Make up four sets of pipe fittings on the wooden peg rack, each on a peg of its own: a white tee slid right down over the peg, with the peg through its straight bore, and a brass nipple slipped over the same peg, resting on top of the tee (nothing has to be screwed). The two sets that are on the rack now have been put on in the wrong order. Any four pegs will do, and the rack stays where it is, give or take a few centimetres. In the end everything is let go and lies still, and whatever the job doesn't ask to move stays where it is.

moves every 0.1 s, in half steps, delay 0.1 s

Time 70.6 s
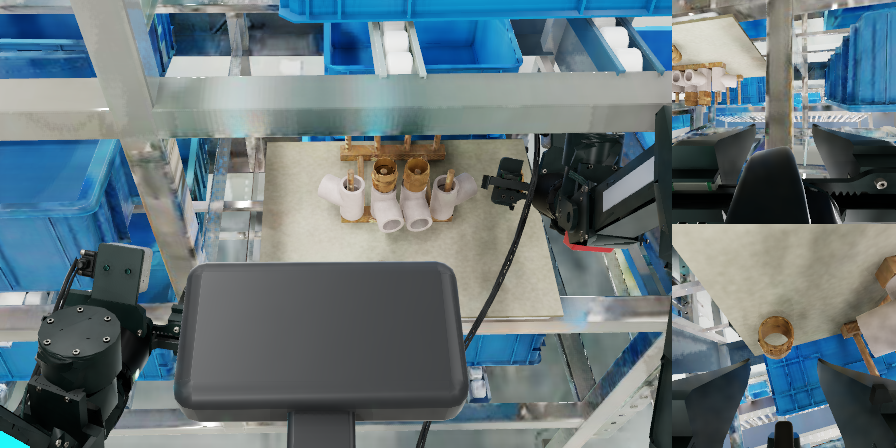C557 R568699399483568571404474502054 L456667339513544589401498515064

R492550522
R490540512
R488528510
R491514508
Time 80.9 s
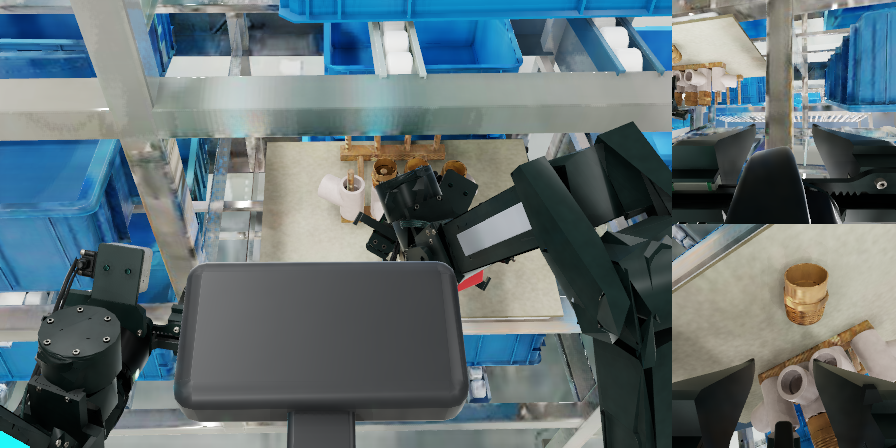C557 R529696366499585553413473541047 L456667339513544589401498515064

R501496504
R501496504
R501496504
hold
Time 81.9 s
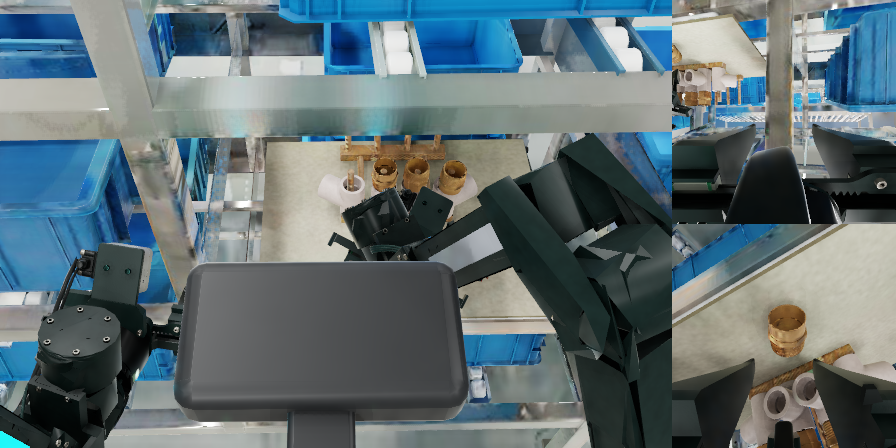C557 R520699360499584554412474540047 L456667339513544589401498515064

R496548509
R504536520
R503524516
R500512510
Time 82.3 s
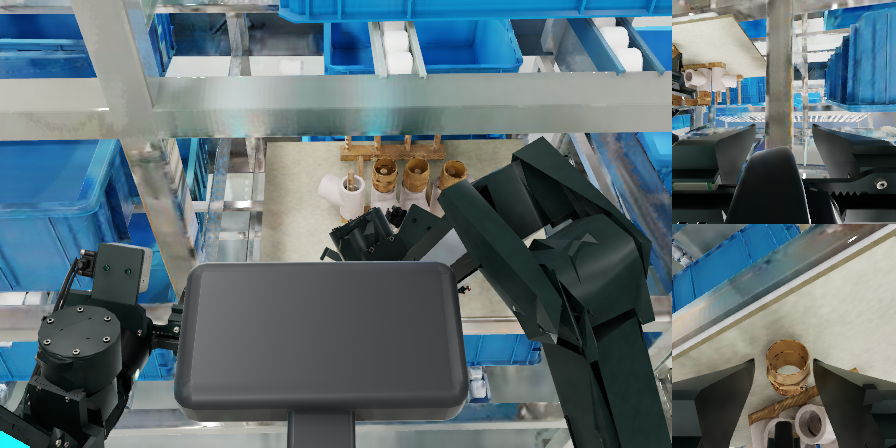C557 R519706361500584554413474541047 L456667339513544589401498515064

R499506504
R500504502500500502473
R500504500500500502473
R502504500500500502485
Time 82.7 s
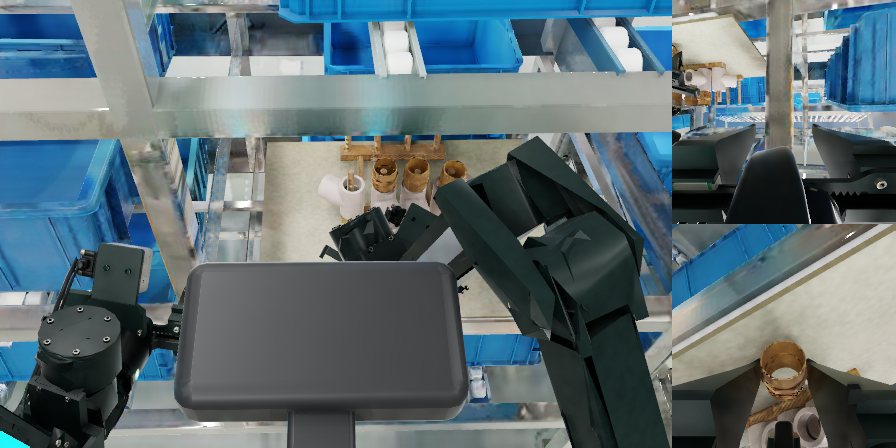C557 R519707362499584554413473541034 L456667339513544589401498515064

R502504498500500500487
R502504498498500500487
R502502498498500500487
R502504498
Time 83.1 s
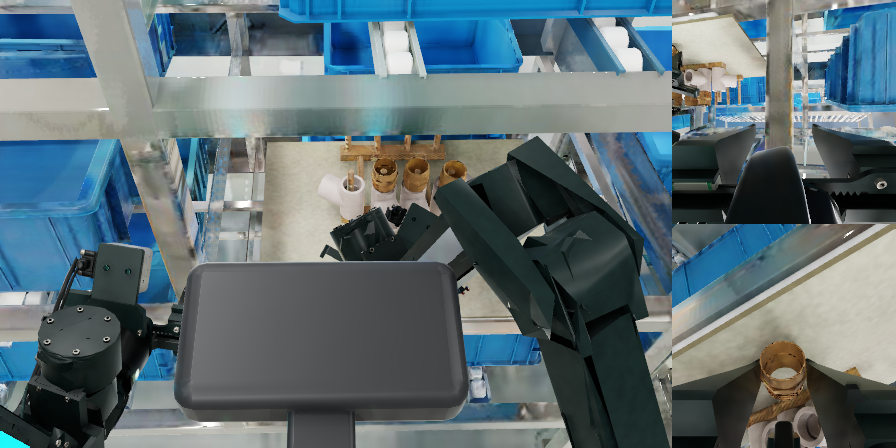C557 R519707362499584555413472541034 L456667339513544589401498515064

R502504498
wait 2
R499482494
R501462492
R498446498503478485490
R489438516512460475490
R486448525514432457490
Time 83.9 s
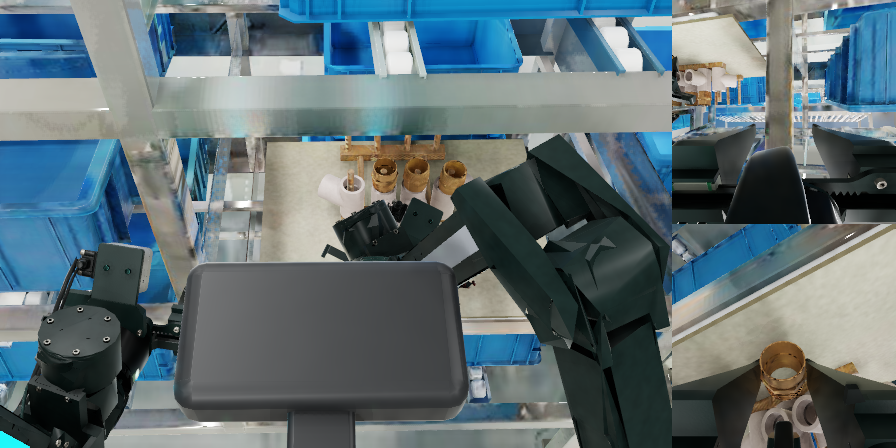C557 R520702361499585553409477535034 L456667339513544589401498515064

R487456529518416442490
R486458535520410433490
R483452540522410433490
R481450542522410431490
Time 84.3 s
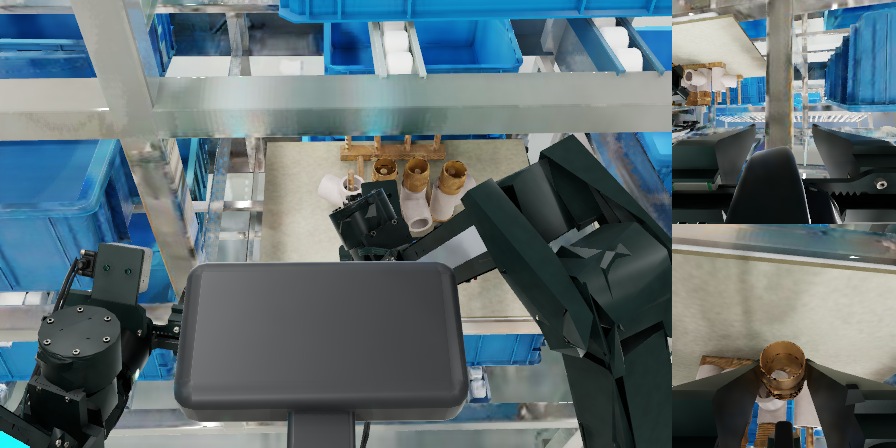C557 R519696365499581558404515478034 L456667339513544589401498515064

R481450540524412431490
R481450540523414429490
R479448539523416429490
R479448541525416428490
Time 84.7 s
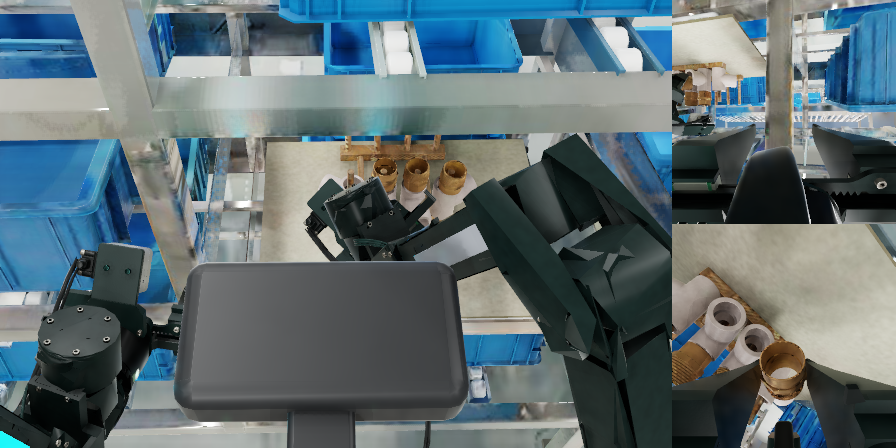C557 R517691370500576565445554436034 L456667339513544589401498515064

R479448541525418426490
R479448541525420424490
R479446539525422424490
R479448539526424422490
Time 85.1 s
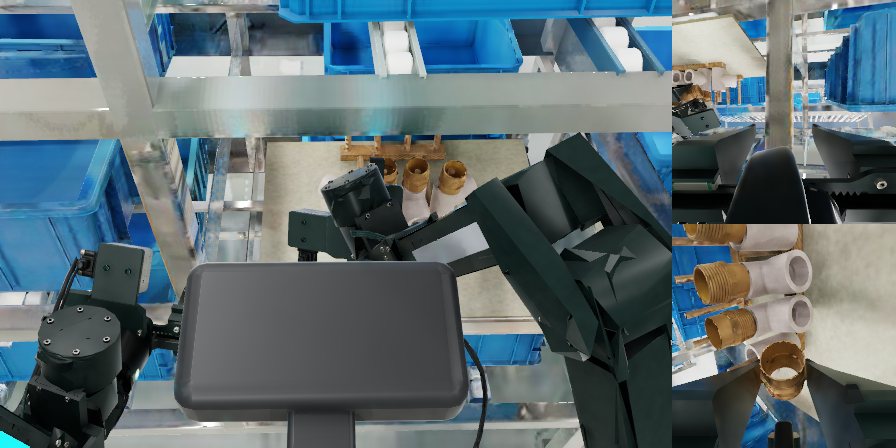C557 R515685375499570572512571431034 L456667339513544589401498515064

R481448538526426422490
R481446538528430420490
R483448538527430418490
R480450536527432416490
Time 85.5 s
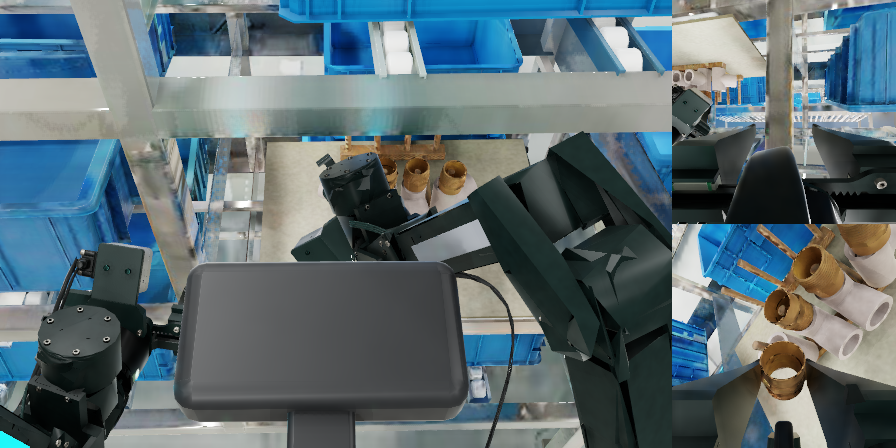C557 R512679381497561579572556459034 L456667339513544589401498515064

R482450536527434416490
R482456534527440418490
R484462535526444422490
R484482535520462445490
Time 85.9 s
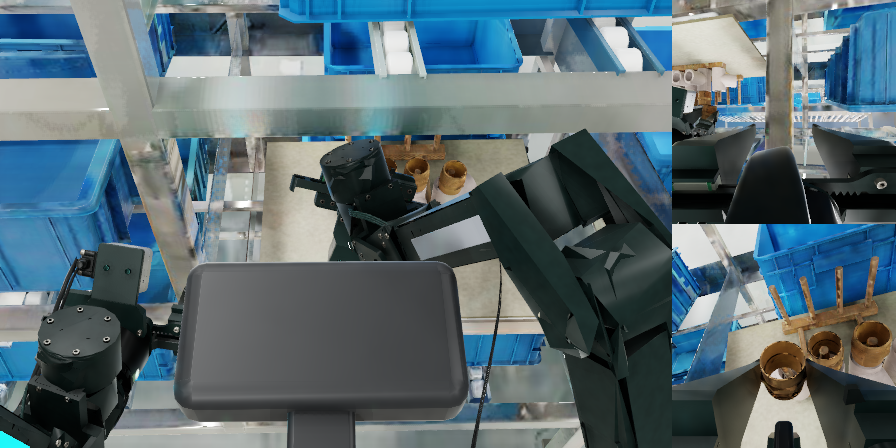C557 R510675386494553585599513499034 L456667339513544589401498515064

R488496535515478469490
R488500523508490490490
R491494516506496501490
R490484512507498505490
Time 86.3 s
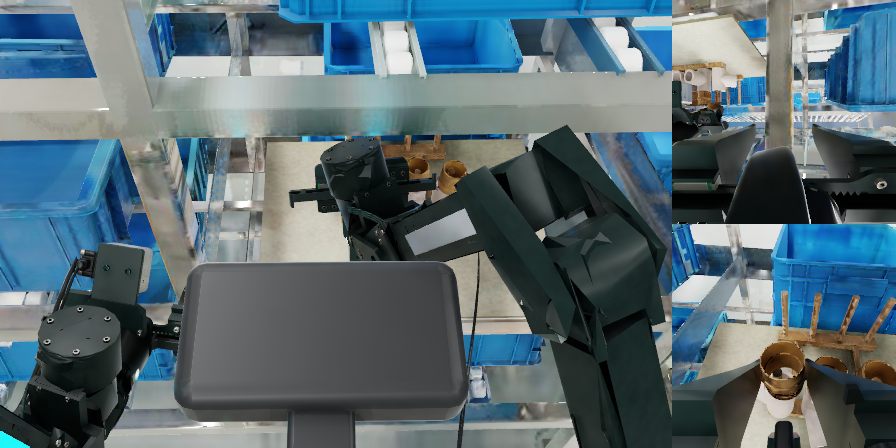C557 R509677389494552585600498508034 L456667339513544589401498515064

R492482510507498505490
R491482508505500503490
R491482508505500503490
R493484505505500503490
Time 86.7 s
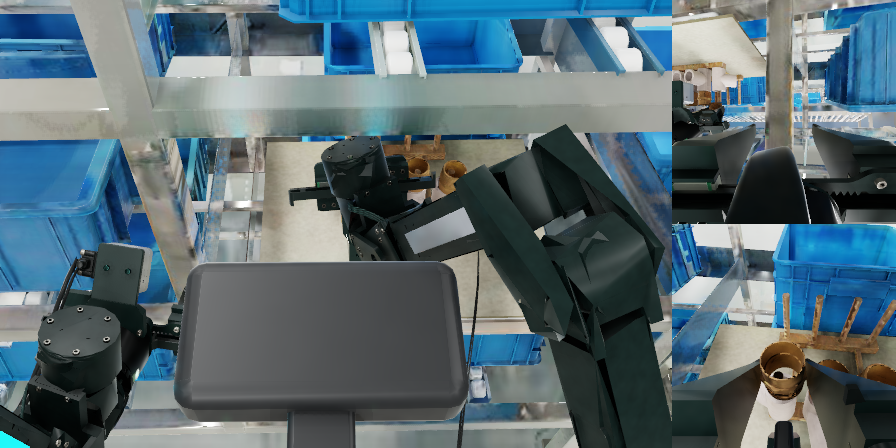C557 R509677390493551586600499509034 L456667339513544589401498515064

R493486505505500503490
R493486505505500503490
R494488503
R496492501
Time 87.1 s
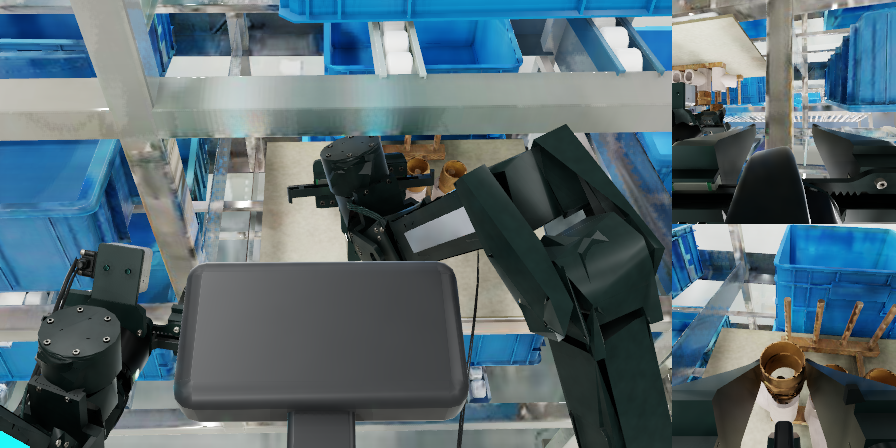C557 R509676390492550586600499509034 L456667339513544589401498515064

R498494500
R500496502
hold
hold
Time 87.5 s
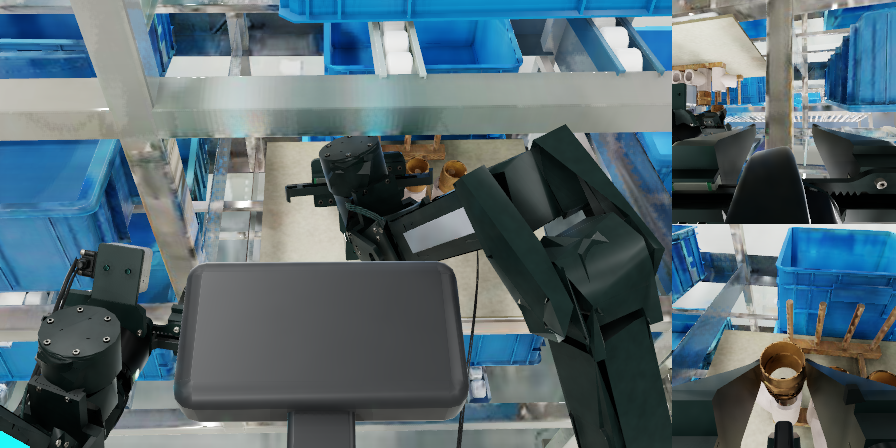C557 R508675390492549587600500509034 L456667339513544589401498515064

hold
R502504502
R503508504
R501514504
R502522502
R502526500
R502524500
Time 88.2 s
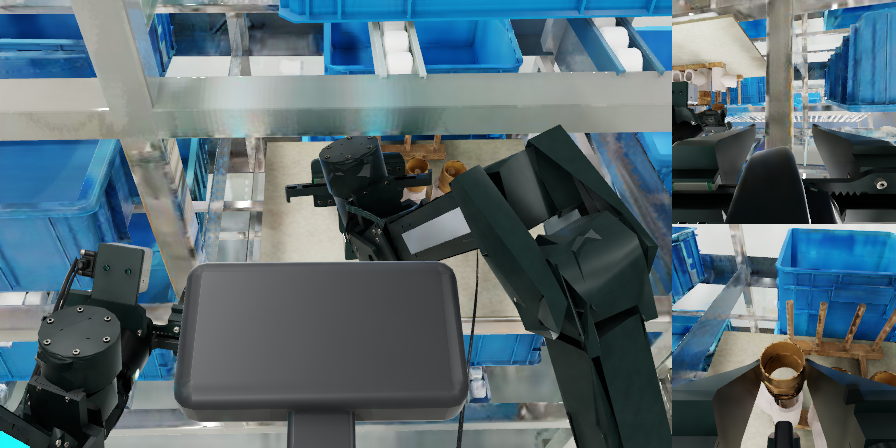C557 R508677391492549587600500509034 L456667339513544589401498515064

R502522500
R502522502
R502524502
R502524500
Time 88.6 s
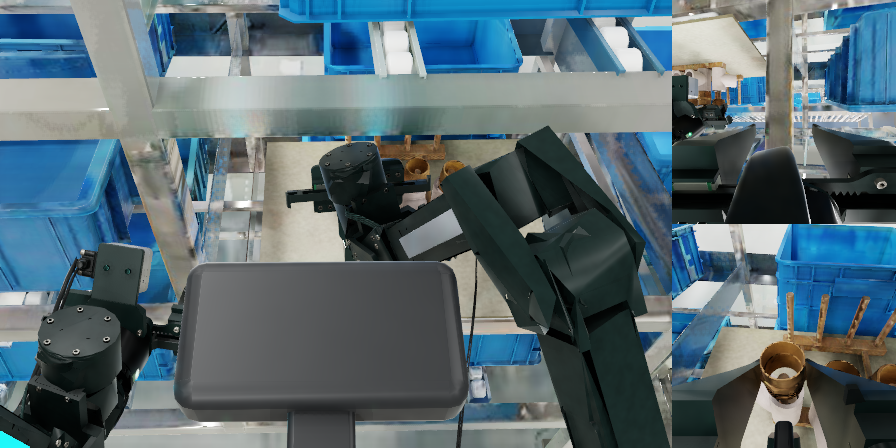C557 R508680391492549587600500509034 L456667339513544589401498515064

R502522500
R502522500
R502524500
R502518500
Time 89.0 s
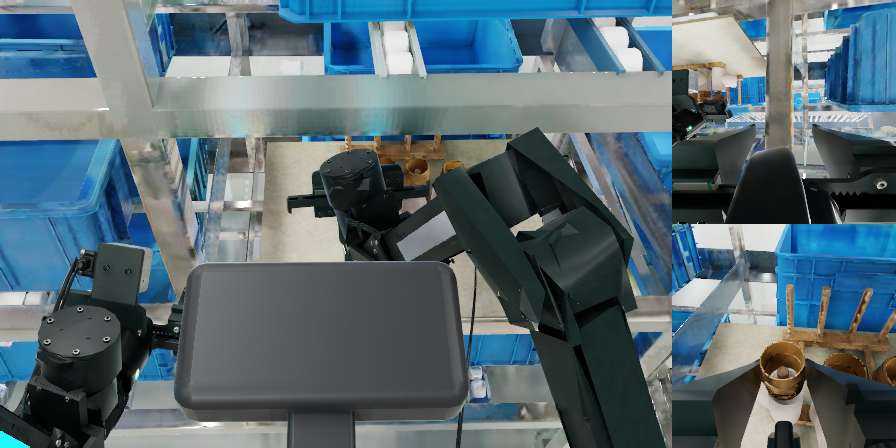C557 R508683391492549587600500509034 L456667339513544589401498515064

R502512500500500500514
R502508500500500500507
R502508500
R504514497
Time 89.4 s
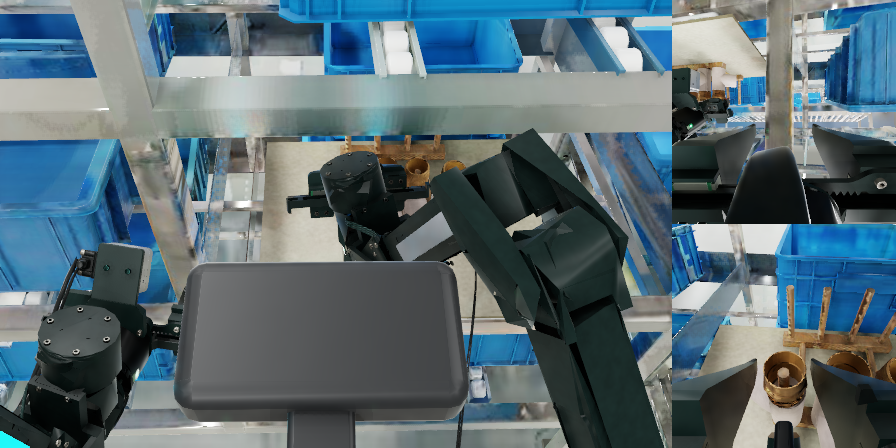C557 R508683392492547588600501509041 L456667339513544589401498515064

R503516495
R503514495
R501508496
R502506498
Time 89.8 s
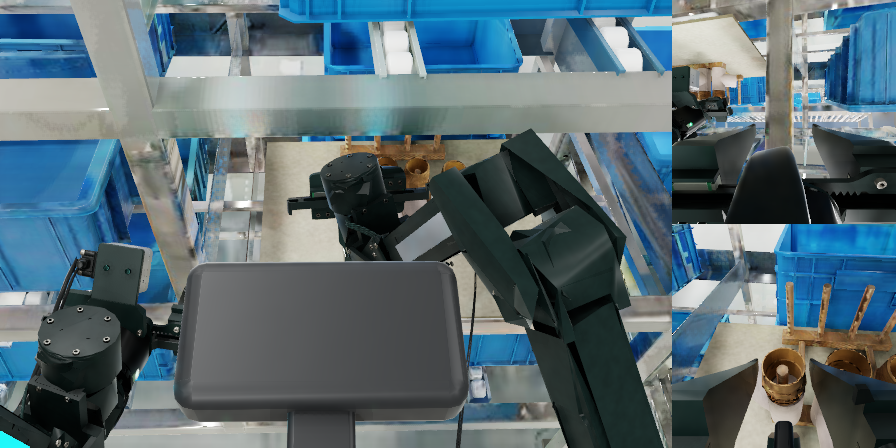C557 R508684392492548587600500509041 L456667339513544589401498515064

R502504498
R502504498
hold
R501492486
R503482473
R506456454
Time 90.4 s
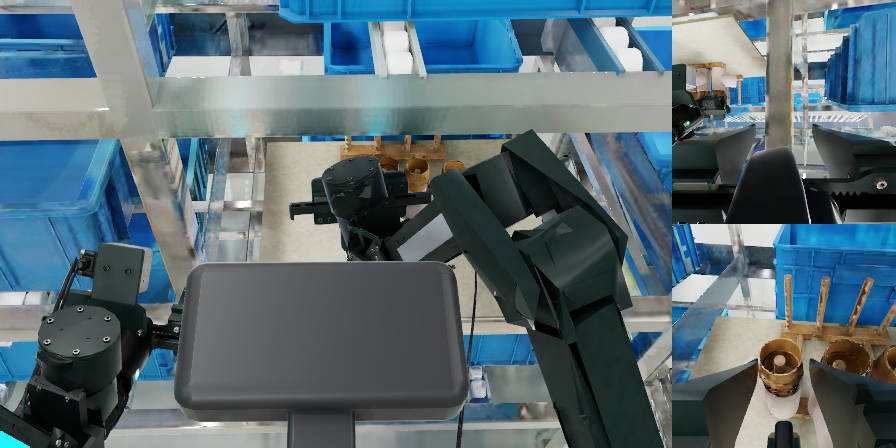C557 R509685388493550586600499509041 L456667339513544589401498515064

R506438444
R537444438503502504500
R567462435501504506500
R599480439501504508505
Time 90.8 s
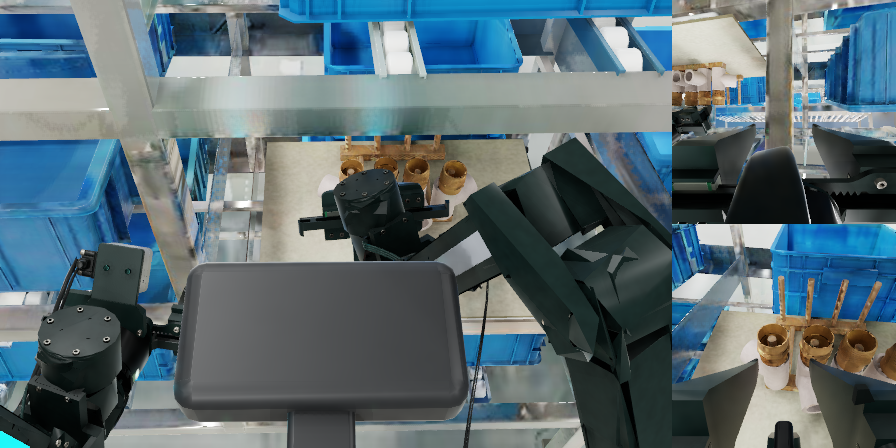C557 R517676376494551586600499508041 L456667339513544589401498515064

R607484443504504511505
R610484445504502511508
R606480444506500509505
R606480444506500509507
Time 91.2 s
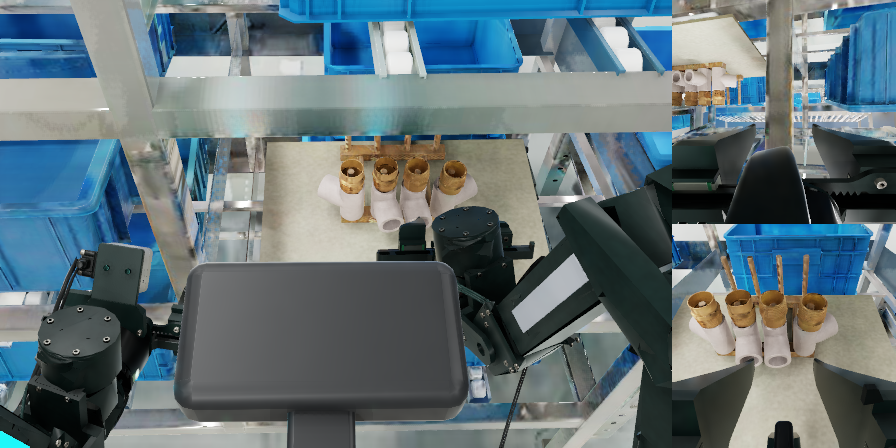C557 R540676364495551586600505503050 L456667339513544589401498515064

R606482444506500509500
R600482449506500509506
R594482450505498507500
R559484469505496505500
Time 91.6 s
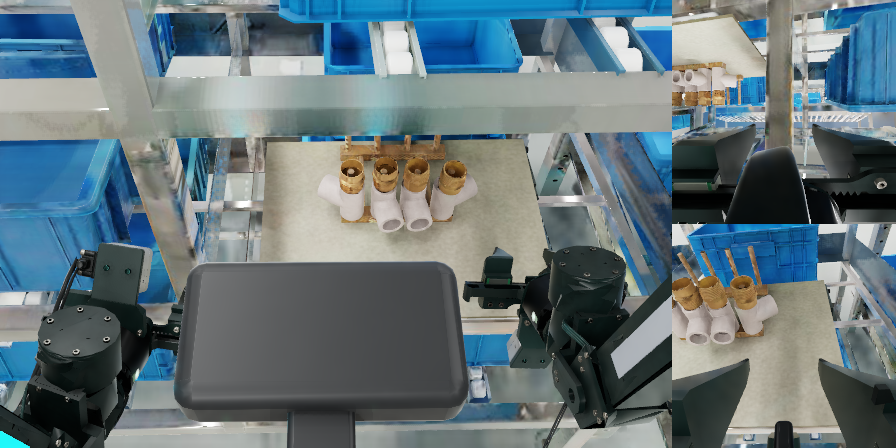C557 R562675352495551586599510500057 L456667339513544589401498515064

R526488485504494501500
R502488498504494501500
R498490500
R496492501
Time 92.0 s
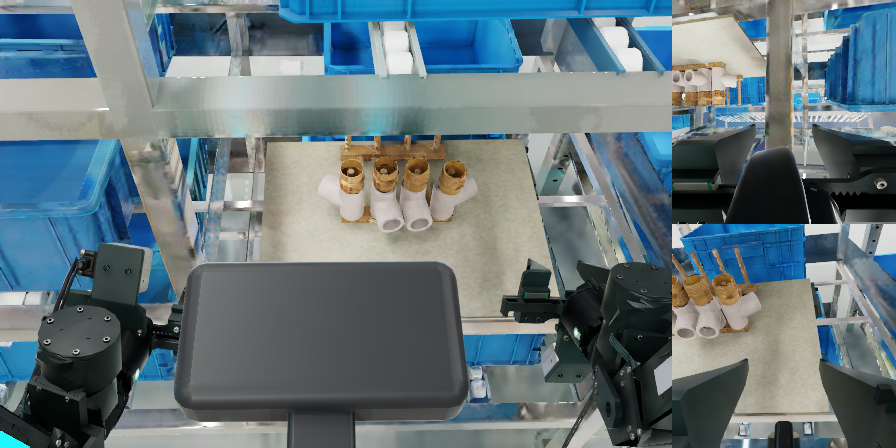C557 R566674350493550586599511501057 L456667339513544589401498515064

R498494500
R498492502
R496492503
R498492502
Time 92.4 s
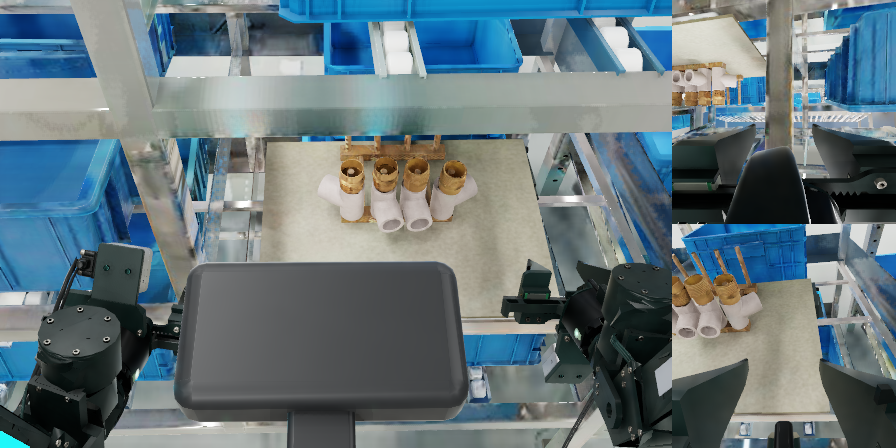C557 R566674350493550586599511502057 L456667339513544589401498515064

R498496500
hold
hold
hold
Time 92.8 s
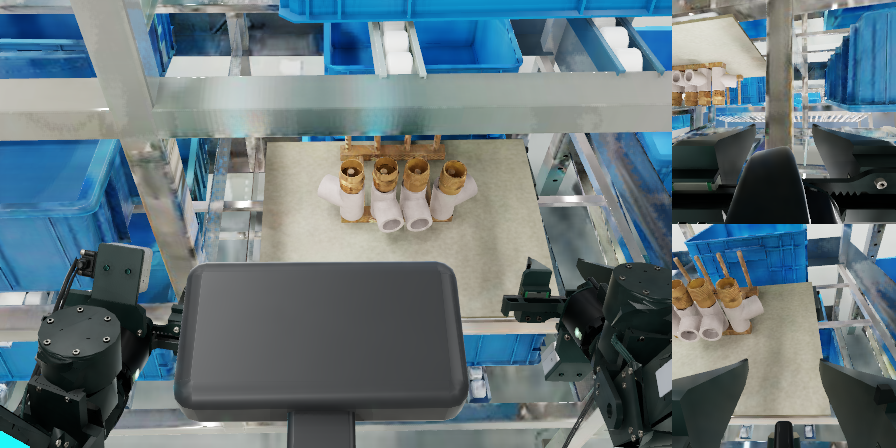C557 R565673350493549587599511502057 L456667339513544589401498515064

hold
hold
hold
hold
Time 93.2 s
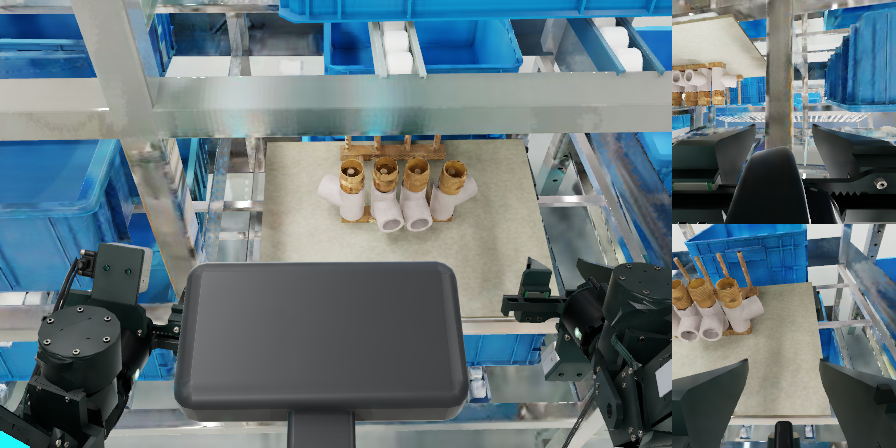C557 R565673350493549587599511502057 L456667339513544589401498515064

hold
hold
hold
hold
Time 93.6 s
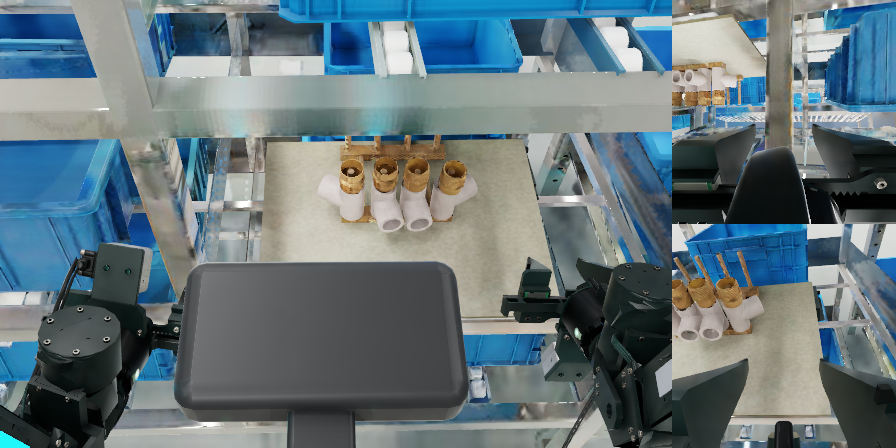C557 R565673350493549587599511502057 L456667339513544589401498515064

hold
hold
hold
hold
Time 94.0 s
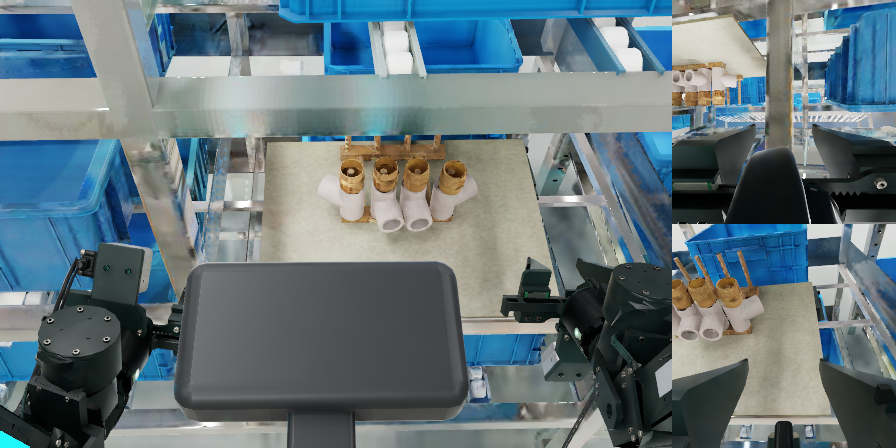C557 R565673350493549587599511502057 L456667339513544589401498515064

done
